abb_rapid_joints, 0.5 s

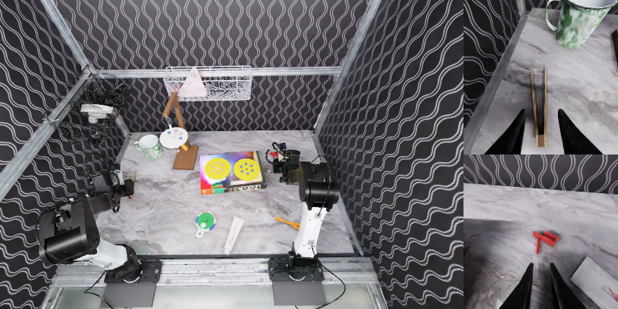R joints -5 118 56 27 -12 -8, 506 -310 26, 81 14 -57, 16 -99 -2, 26. L joints 24 86 33 10 10 8, 352 426 61, 72 13 -68, 18 -98 0, 45. Camera -126 -70 867, 63 0 -78, -1 -100 -1
T_ROB_R: MoveAbsJ [-4.6,118.5,55.8,27.1,-12.4,-7.5], vmax, fine, tool0;
T_ROB_R: g_MoveTo 25.7;
T_ROB_L: MoveAbsJ [23.5,86.5,32.9,10.1,10.1,7.8], vmax, fine, tool0;
T_ROB_L: g_MoveTo 44.8;

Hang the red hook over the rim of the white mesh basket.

T_ROB_R: MoveAbsJ [-3.8,118.2,57.4,29.5,-11.9,-7.2], vmax, fine, tool0;
T_ROB_R: g_MoveTo 24.6;
T_ROB_L: g_MoveTo 44.6;
